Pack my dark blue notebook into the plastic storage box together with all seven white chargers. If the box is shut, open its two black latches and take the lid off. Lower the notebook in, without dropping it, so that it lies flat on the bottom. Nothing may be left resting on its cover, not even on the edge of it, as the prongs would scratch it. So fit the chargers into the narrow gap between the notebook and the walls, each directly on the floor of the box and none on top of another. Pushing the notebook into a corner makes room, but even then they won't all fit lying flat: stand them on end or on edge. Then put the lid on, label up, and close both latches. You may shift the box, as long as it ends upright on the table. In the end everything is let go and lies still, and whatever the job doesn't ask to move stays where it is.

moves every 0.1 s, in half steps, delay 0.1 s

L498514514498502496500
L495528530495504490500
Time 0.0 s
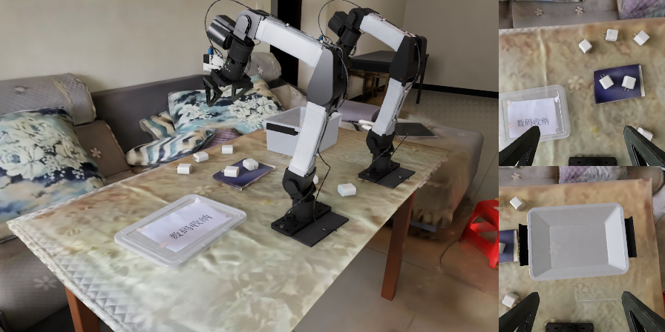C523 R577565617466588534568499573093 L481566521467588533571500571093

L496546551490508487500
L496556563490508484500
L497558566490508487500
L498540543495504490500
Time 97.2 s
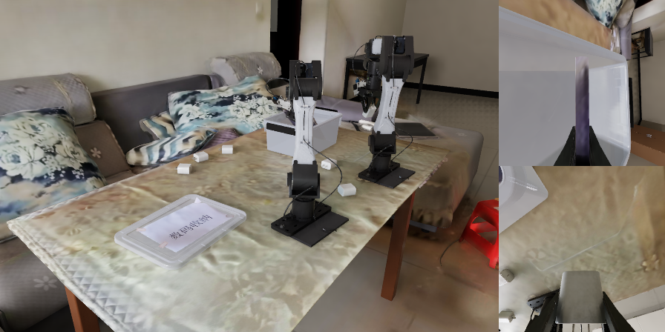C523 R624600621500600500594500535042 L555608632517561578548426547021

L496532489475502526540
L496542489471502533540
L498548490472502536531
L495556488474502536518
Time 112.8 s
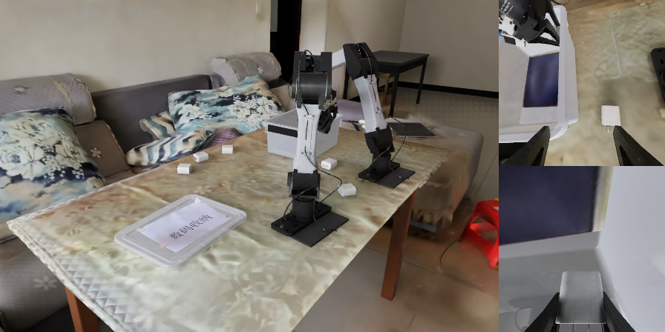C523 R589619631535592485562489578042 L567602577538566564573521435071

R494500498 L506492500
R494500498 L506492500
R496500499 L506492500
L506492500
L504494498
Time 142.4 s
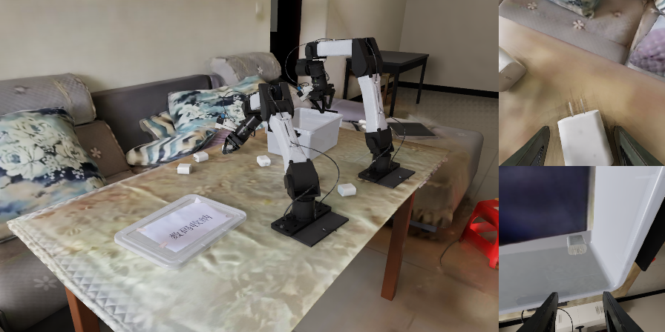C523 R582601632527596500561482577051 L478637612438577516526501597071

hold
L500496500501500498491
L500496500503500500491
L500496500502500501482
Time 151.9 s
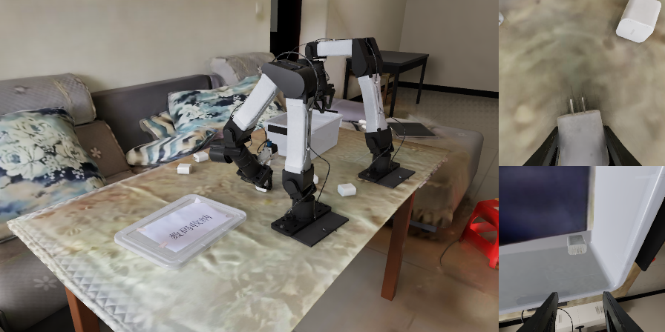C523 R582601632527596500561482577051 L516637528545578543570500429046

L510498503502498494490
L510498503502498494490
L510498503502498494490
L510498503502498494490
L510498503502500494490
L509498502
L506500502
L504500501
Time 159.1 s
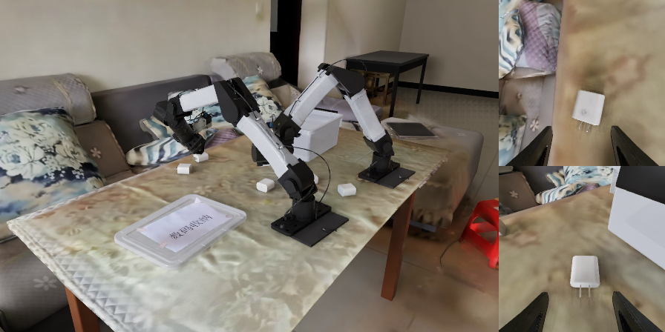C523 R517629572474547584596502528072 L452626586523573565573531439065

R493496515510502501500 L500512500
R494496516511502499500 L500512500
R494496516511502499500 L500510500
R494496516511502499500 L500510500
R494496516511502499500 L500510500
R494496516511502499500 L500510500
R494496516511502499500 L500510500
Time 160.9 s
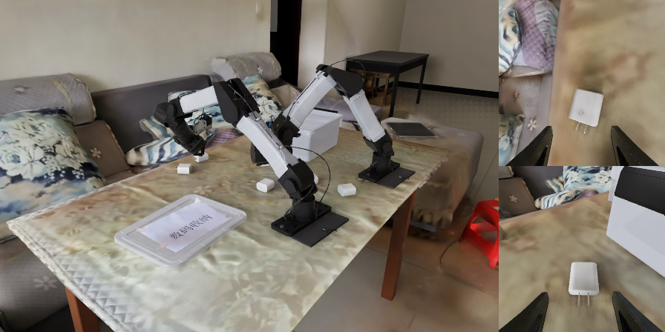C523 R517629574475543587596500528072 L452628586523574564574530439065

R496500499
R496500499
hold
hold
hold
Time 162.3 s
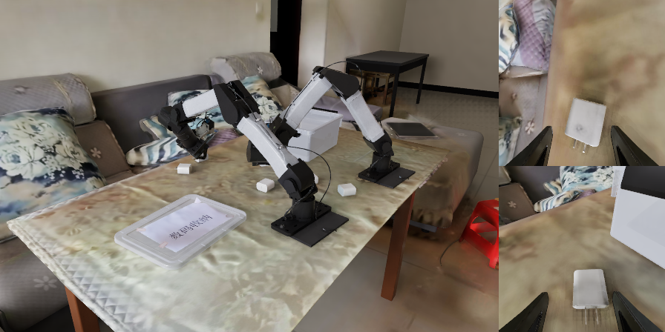C523 R514632578476543587597506524072 L454633590522574563574530439065

R514526515502496488500 L501512508
R514528515503496487500 L501514508
R514526515503498487500 L501514508
R517526514503498487500 L498508509
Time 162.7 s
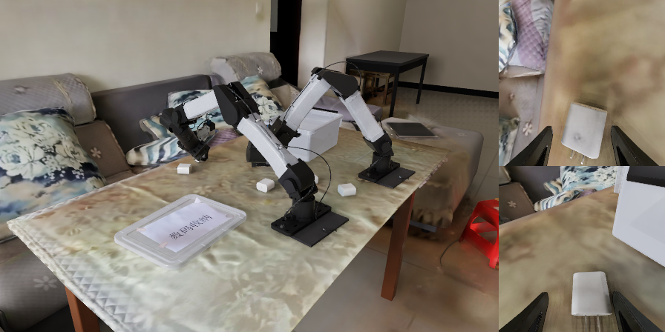C523 R513634580476543587597505525072 L455635591523574563574529440065

R515526513502498488500 L498504509
R515520510501498490500 L495500506
R515518507502498488500 L495498506
R515516505501496490500 L495498506
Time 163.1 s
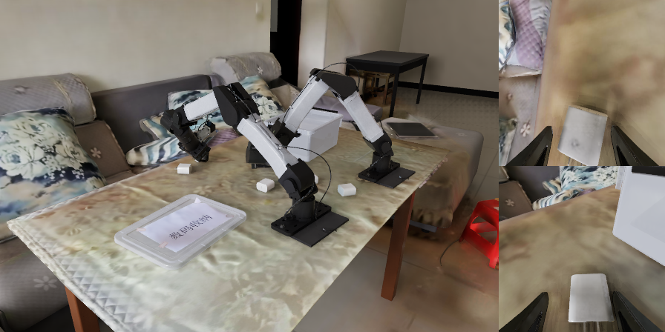C523 R513635581476543587597504524072 L455636592523574563575528440065

R516516503501496490500 L495498506
R517514504501498490500 L495498506
R516512503501498490500 L495498506
R515512505499498492500 L495498506
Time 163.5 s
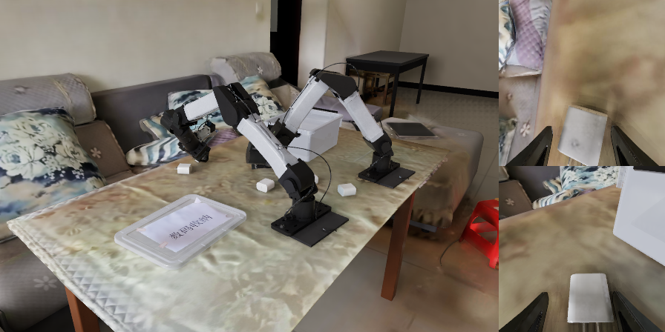C523 R513636581476542587597504525072 L455636592523574563575528440065

R515512505501498493500 L495498506
R515512505501498490500 L495498503
R516512503501498490500 L496498502
R515512505499498492500
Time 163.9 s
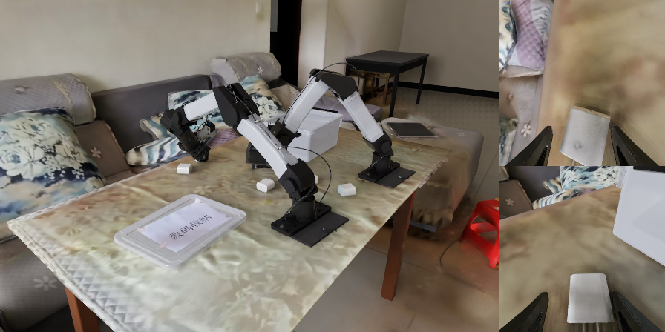C523 R513636581476542587597504525072 L455636592523574563575529440065

R513512503501498493500
R516512503501498490500
R516512503501498490500
R514512502501498493500
R517514504501498490500
R520516504500498487500
R520516504502498488500
R519516506501498490500
R516514503501498490500
R513510503501498493500
R513510503501498493500
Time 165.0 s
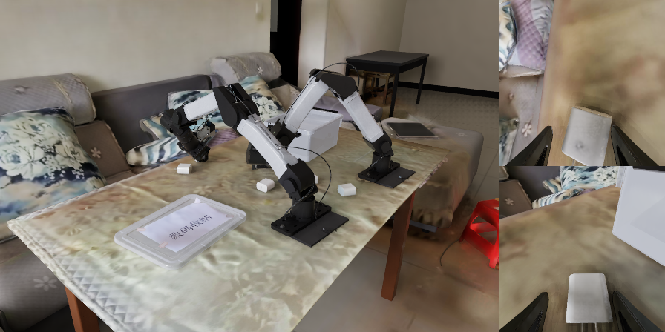C523 R514636581476543587597504525072 L455636593522574563575529440065

R513510503501498493500
R513510503501498493500
R513510503501498493500
R513510503501498493500
R513510503501498493500
R512508502501498493500
R507504501
hold
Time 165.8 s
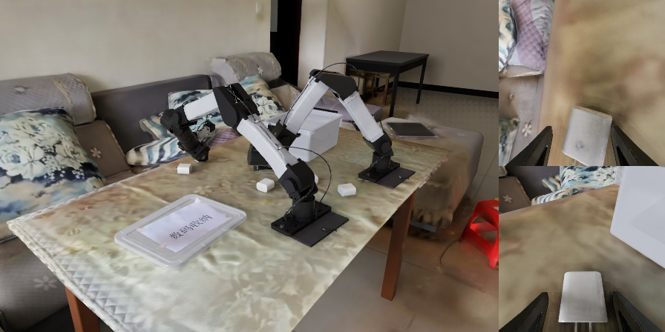C523 R515637581477543587597501526072 L455636593522574563575529440065

hold
hold
hold
hold
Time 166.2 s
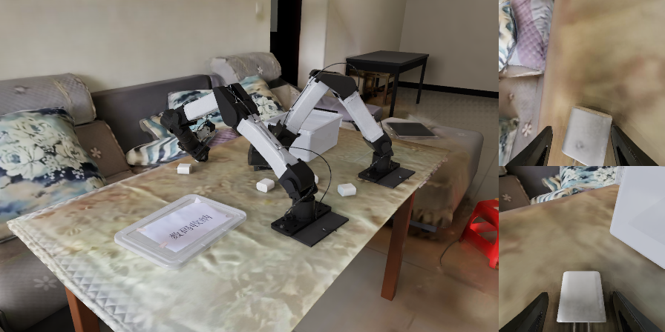C523 R516637581477543587597500526072 L455636593522574563575529440065

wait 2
R498500499499500502491 L500498500500500500491
R497498500499500502491 L500498500500500500491
R497498500499500502482 L500498500500500500482
R498498499499500502482 L500498500502500501482
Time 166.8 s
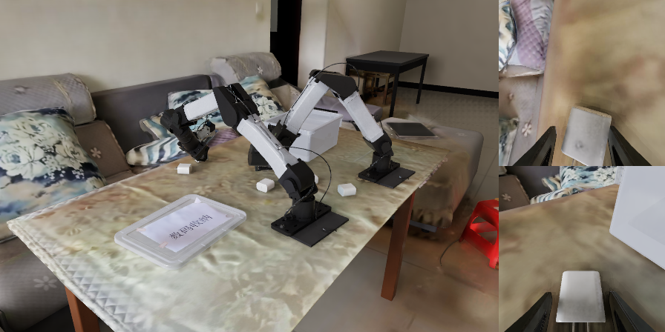C523 R516637582477543587597500526057 L455636592522574563575529440050

R498498499499500502482 L500498500502500501482
R498498499499500502482 L502500501501500498482
R498500499499500502482 L502498501501500498491
R498498499499500502482 L502498501501500498491
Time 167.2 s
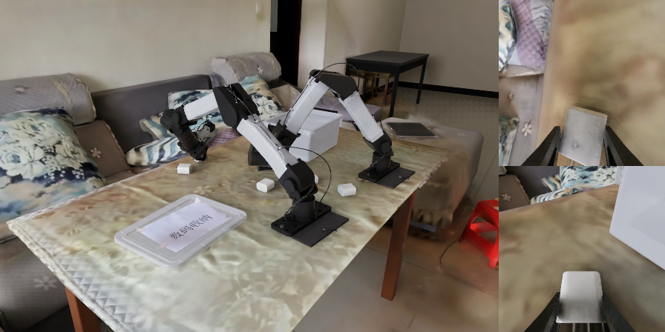C523 R516637582477543587597500526042 L455636592522574563575529440048

R498498499499500502491 L502498501503500500491
R498498499499500502491
R498498499499500502491
hold
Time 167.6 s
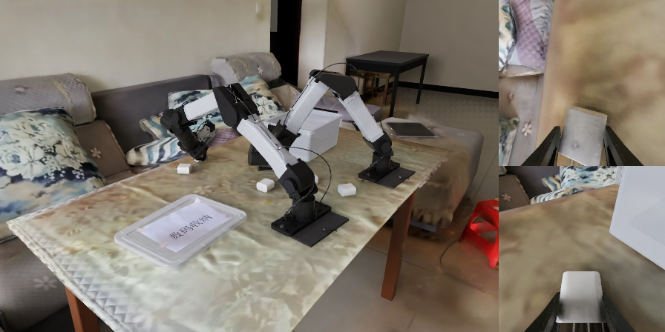C523 R516637582477543587597500526042 L455636592522574563575529440048

hold
L504500498
R496490499 L504490498
R496480499497500503490 L502478501502500501490
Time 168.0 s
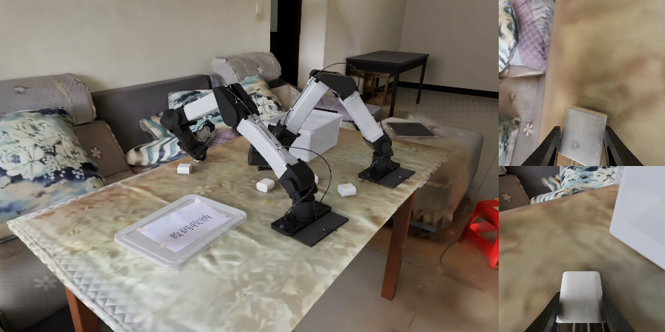C523 R516637582477543587597500526042 L454636593522574564574530440048

R491452498498500506490 L502450501
R487426497498500509490 L503422500
R484398497498500512490 L512408486
R480380496498500514490 L518400476508500506490
R477398496497500516490 L519408474508500506490
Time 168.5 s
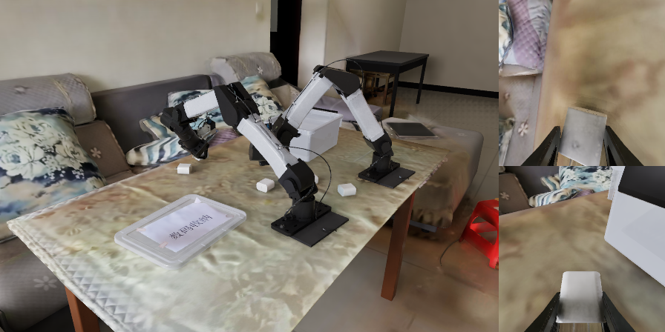C523 R517629582478543587597497526042 L457632590524575561575525439048

R479398497497500516490 L518420479508500506490
R486398498498500512490 L517440477505500504490
R486386498498500512490 L518450473
R483402499498500514490 L510452479505500504490
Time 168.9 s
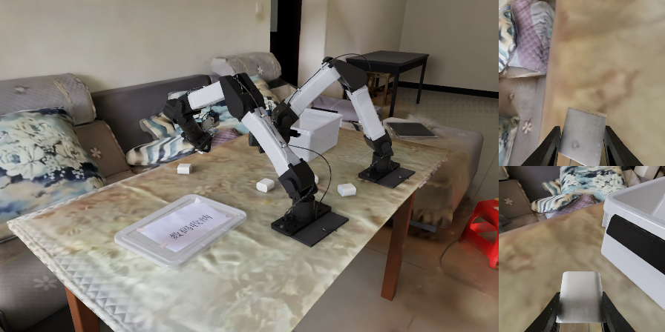C523 R517617582478544587597497526042 L461626587524575561575526439048

R485402505497502510490 L503452487506500505490
R494400513496502502490 L498454493508500506490
R494394516495502503490 L498460493506500505490
R500398534491500495490 L498460493506500505490
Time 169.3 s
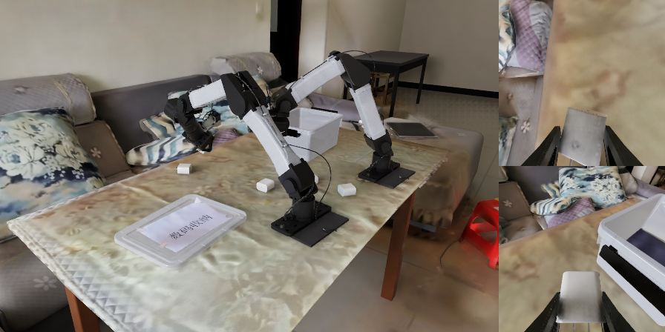C523 R517606583481545587597494525042 L461625586524575561575526439048

R508408549487500484490 L497458495506500505490
R507432541489500485490 L497458495506500505490
R511444543486498480490 L494446498508500506490
R519448548481496473490 L493434499509500508490
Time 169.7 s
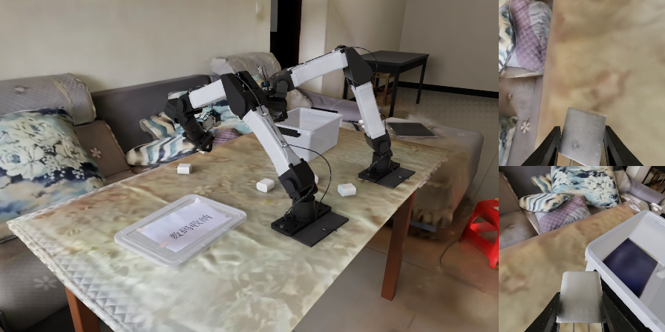C523 R519597592489552585596484523042 L461625586524575561575526439048

R524448549477496472490 L499404502506498508490
R525452553477496475490 L502374504506496508490
R520458538480494480490 L499362510509496511490
R519462530479492482490 L511358515507492511490
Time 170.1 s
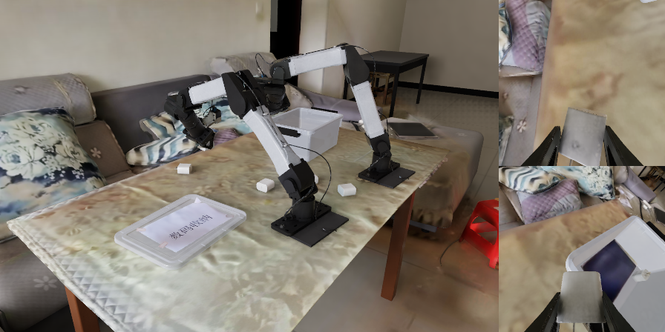C523 R525594601501562578592468524042 L462617585525576560576523439048

R521460528479492482490 L525364516502488507490
R522462532477492483490 L538370517498486506490
R513468522485492490490 L530394515500488506490
R517472520482492490490 L535398511499484504490
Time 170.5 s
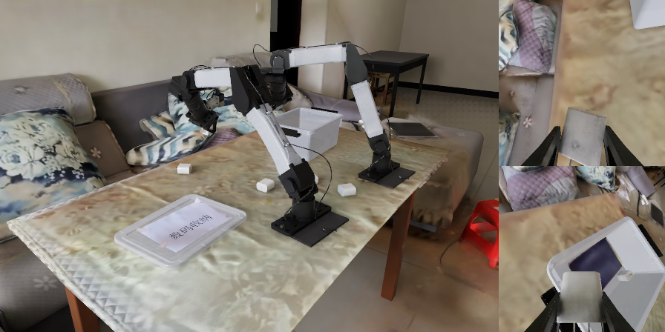C523 R530591607508569572587461529042 L467604588523578558578521441048

R526470522479492487490 L545402509493478502490
R528466526476492488490 L556396511490474502490
R519470521482494493490 L545404512496480505490
R524468521481490494490 L549410507496474505490
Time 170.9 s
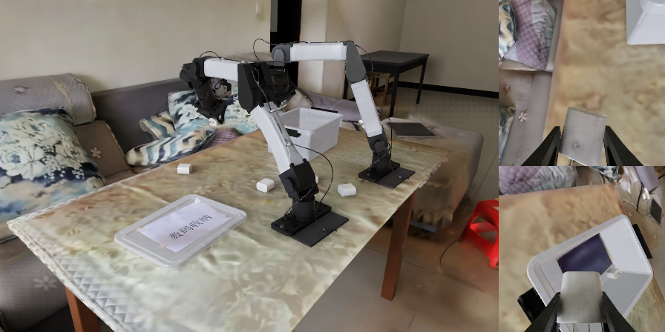C523 R536588612514575564583456534042 L475596591520582554583515446048

R536466523475488495490 L557420501493468502490
R543458524473488495490 L562424495489464501490
R557450525472486502490 L576434491488464498490
R563446522471480509490 L574446490488460498490
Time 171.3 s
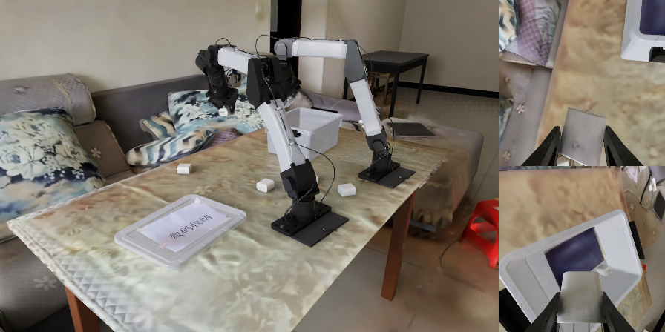C523 R543587617518582554579455542042 L485589592514585551589512455048

R569450517471478509490 L568456485488458498490
R574458508472474511490 L562464482492456501490
R572468501472468511490 L561468481495454503490
R566470496473466514490 L558468478497454503490
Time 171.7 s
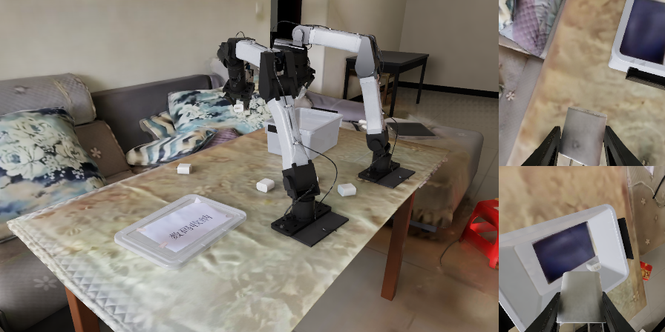C523 R557580622511589543578465553042 L498587592507589546595508470048

R569468490474464518490 L559472474500450503490
R567472483474460518490 L559478468502448504490
R554478480479462516490 L549480468503452503490
R535504477472464508490 L548488465507448504490
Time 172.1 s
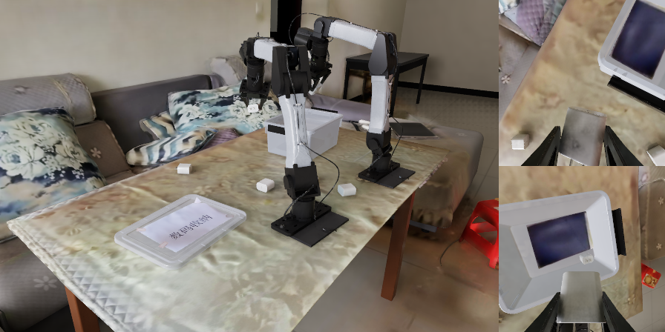C523 R571576624500594534573477564042 L510587589498590545599508487048

R524532475464468499490 L548496462510444503490
R511534478467474496490 L535494465507454504490
R499554483468482491490 L531498463513452503490
R490574487465488486490 L530508462519450503490
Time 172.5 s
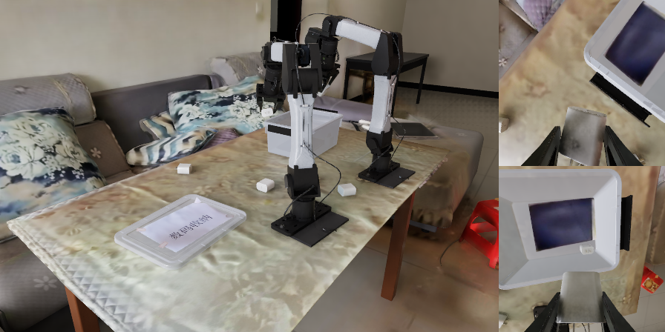C523 R576579622500598521565484575042 L520590586490588547599508506048

R491574489468492486490 L525508458514454502490
R493576489467496483490 L524516460517456501490
R496576489467498483490 L520526464521456503490
R496574489469498484490 L519532459517458501490
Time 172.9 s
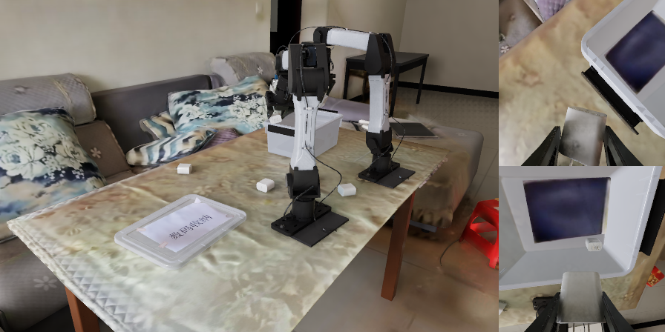C523 R575591621511599507561488578042 L527597581482585550597506524048

R498570490470500485490 L514540462517460501490
R501562490475500486490 L506546468520462501490
R503558490476500488490 L506554465520464501490
R502544491481500492490 L498532472514472502490
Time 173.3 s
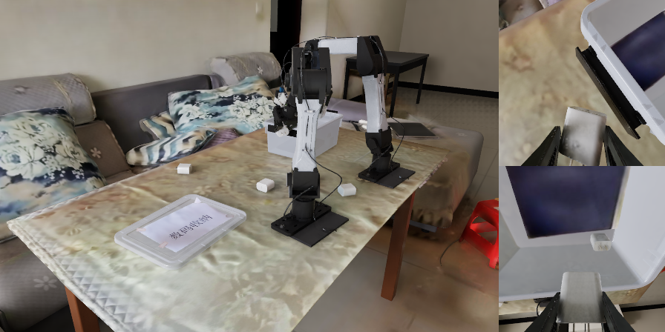C523 R577602621521598494560492579042 L532608577476581553592503538048

R504540493481500492490 L494534476510476503490
R504538493481500492490 L490538487513480503490
R505546491479500490490 L493556484510482503490
R504540493482500493490 L493550481505484504490
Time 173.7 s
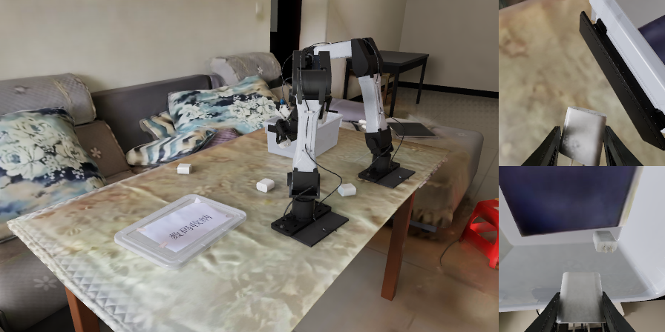C523 R578607620526596487560494580042 L533617575473579555589499545048

R502536494484500494490 L492550485500486506490
R500530494485500495490 L489548491502490507490
R501530493485500495490 L489548491500492506490
R499528492487500497490 L489542488499492507490
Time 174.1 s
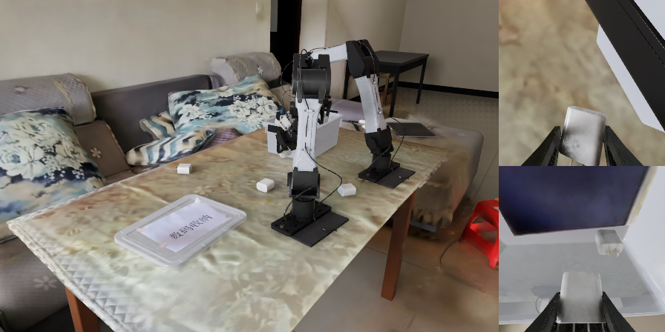C523 R579612620530594482560496580042 L534626574472578556588498547048

R498522493488500498490 L489526491499492507490
R497520495490500499490 L489520491499492507490
R495520496492500501490 L490516494500494506490
R495520496492500501490 L490518494500494506490
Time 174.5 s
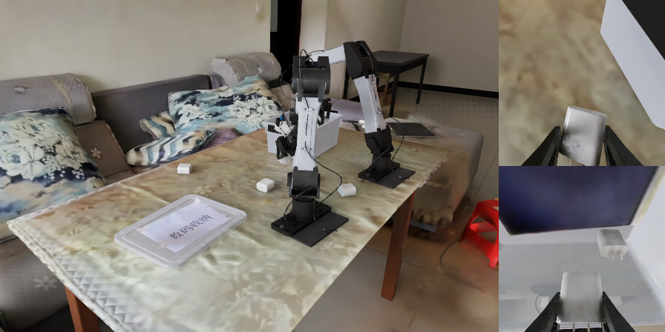C523 R580613620531593480560497580042 L534629574472578555588498548048

R495520493491500498490 L489520491499494507490
R495522493491500498490 L489522491499494507490
R497522495491500498490 L489520491499494507490
R497520495493502499490 L489516491499494507490
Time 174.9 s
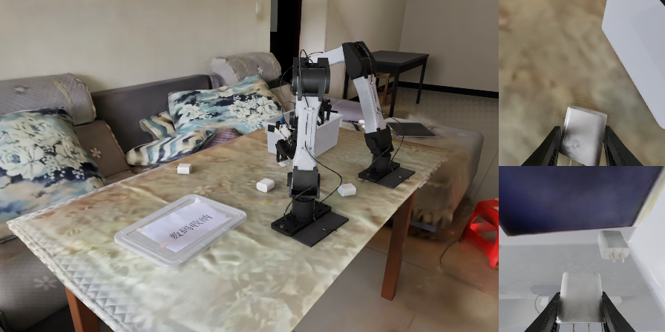C523 R580615620532592479560497580042 L533633573472578555588498548048

R497514495493500499490 L490508494499494507490
R495512493493500499490 L490504494500494506490
R495510493493500499490 L491500495500494506490
R497510495494500500490 L490500494500494506490
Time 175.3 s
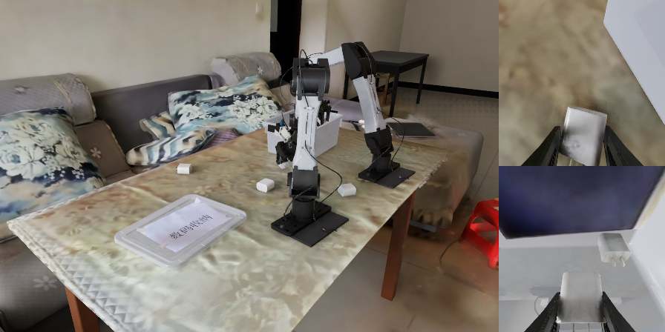C523 R579616620532592479560497580042 L533634573471578555588498548048

R495510496494502500490 L490500494500494506490
R497510495494500500490 L490500494500494506490
R495510496494500500490 L490500494500494506490
R494510495494500500490 L490500494500494506490
R495508496494500500490 L491500495500496506490
R495508496494500500490 L494498498
R495508496494500500490
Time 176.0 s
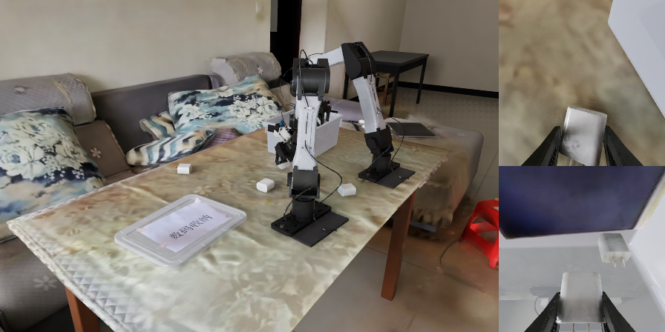C523 R579616620532592479560497580042 L532634573469578554587500549048

R495508496494500500490
R494510495494500500490
R495508496494500500490
R495504496
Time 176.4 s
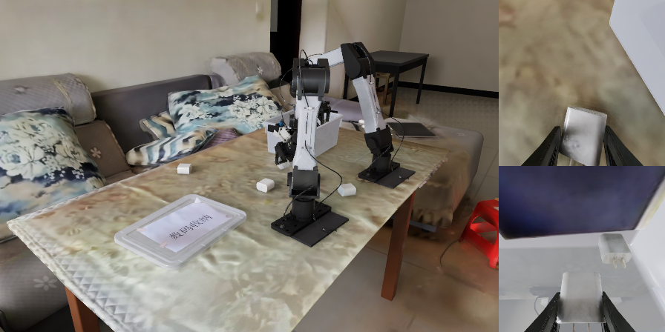C523 R579617620533592478560498580042 L532634573468578554587501550047

R495502496
R495502496
R495502496
R497502497
R497502497
R497502497
R495500496
R495500496
R497500497
hold
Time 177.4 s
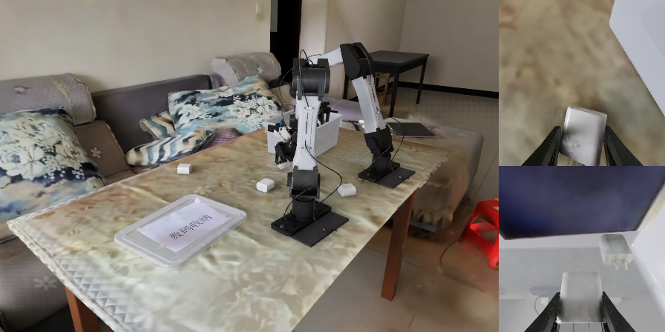C523 R579617620533592478560498580042 L532634573468578554587501550047

R497506497 L500506500
R497512497497502500490 L500512500
R498516499 L501518498
R498518496 L500520497
R500514497496500499490 L500520494
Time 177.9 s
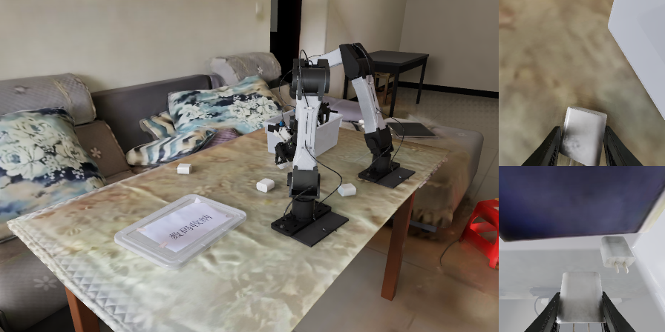C523 R579619620533592477560499580042 L532635573468577556587500550047

R500510497 L498518496
R500508497 L500516494
R498504499 L500516494
R498504499 L500516494
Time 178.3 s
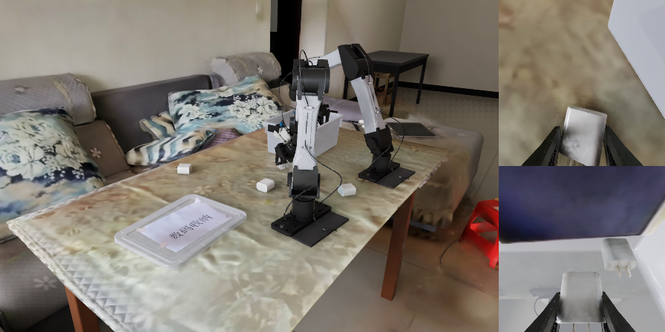C523 R579620620533591476560499580042 L532635573468576557587499550047

R498504499 L500514497
R498502499 L500514497
R498502499 L500514497
R498502499 L500514497
R498504499 L501514496
L500514497
L500514497
L500512497
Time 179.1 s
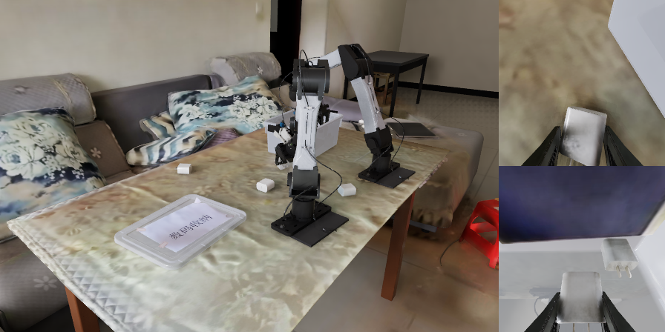C523 R579620620533591476560500580042 L532635573467576556587500550047

L500512497
L500512497
L500514497
L500514497
L501512496
L501512496
R501504498 L501512496496500499520
R503508497 L501512496497500497520
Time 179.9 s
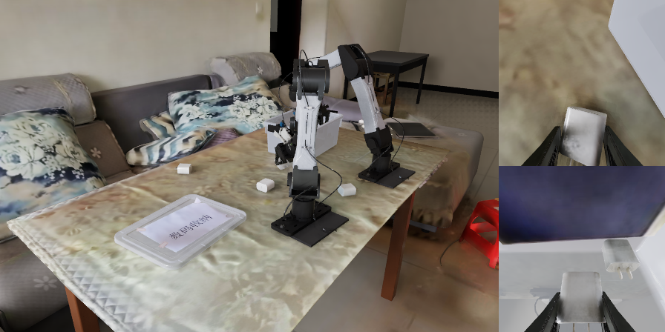C523 R579620619533591476560500580042 L532635573467576556587500550053

R505516494 L500508497497500497512
R508522494 L503496500
R508526494 L502472507504500498500
R510524495 L502450513508500497500
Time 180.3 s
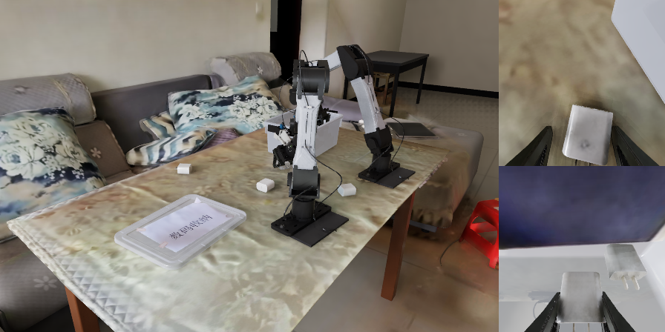C523 R580625619533591475560500580042 L532637572467578553587503550065

R510524495 L503426518511500496500
R507522495 L504404527517500496500
R505512497 L505412531518500494500
R503512500 L505430525517500496500
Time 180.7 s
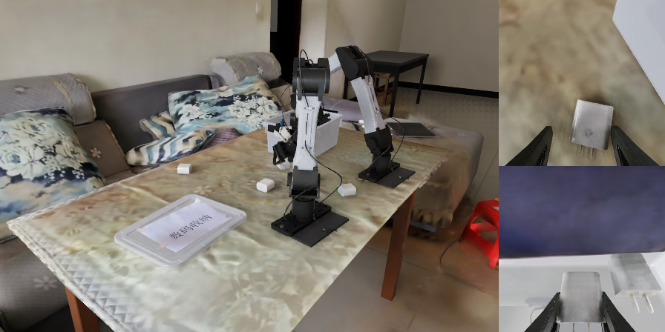C523 R581629618533591475560500580042 L532631572467578553587503550065

R503514503 L504446517511500496500
R503518505 L503452515511500496500
R505518507 L504452520514500496500
R503518508 L504454520514500496500
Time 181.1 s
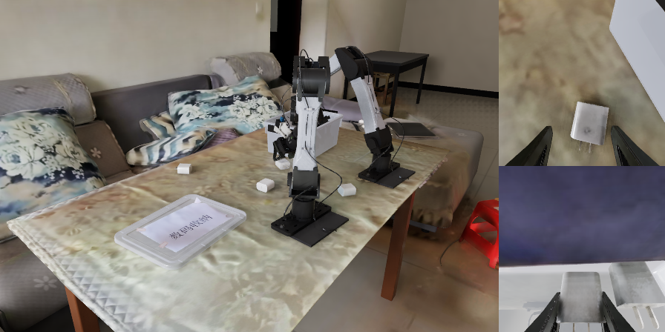C523 R581632618533591475560500580042 L532630572467579552587503550065

R503518508 L503456518514500496500
R503512505 L504456520514500496500
R505506504 L504456520514500496500
R506506502 L503458518514500496500
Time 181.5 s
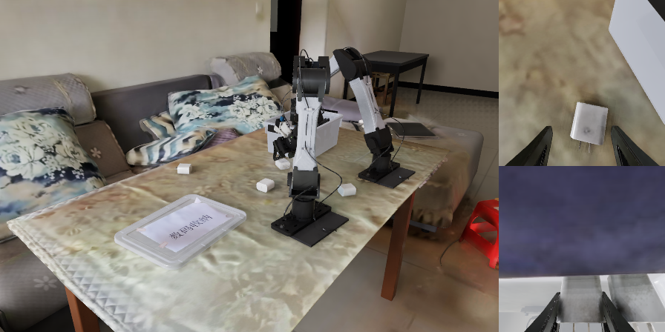C523 R581634619532591475560500580042 L532629572467579552587503550065

R506506502 L504458520514500496500
R506506502 L503458518514500496500
R506504500 L503462515511500496500
R506504500 L502468513511500496500
R506506500 L502474510508500497500
R506506500 L502476507508500497500
R506504500 L503476508508500497500
R506504500 L502476507508500497500
R506504500 L502476507508500497500
R504506501 L502476507508500497500
R504506501 L502476507508500497500
R506504500 L502476507508500497500
R506504500 L502478507508500497500
R506504500 L503484505
R506504500 L502492504
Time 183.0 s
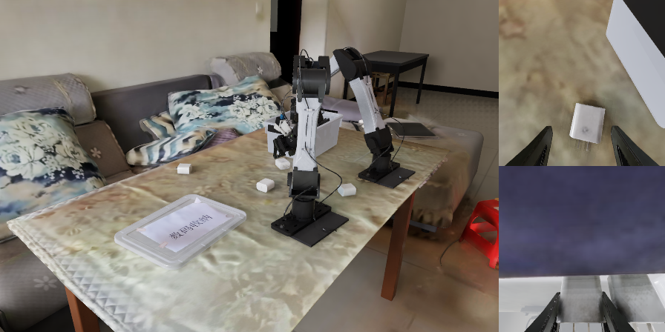C523 R581634619532591475560501580042 L532627572468577554587501550065

R506504500 L502496504
R506504500 L502494504
R506504500 L502494504
R506504500 L500494503
R506504500 L500494503
R506504500 L500494503
R504504498 L502494504
R503504500 L502494504
R506504500 L500494503
R506504500 L500496503
R504504501500502497514 L500476503
R504504498500502497510 L500458503
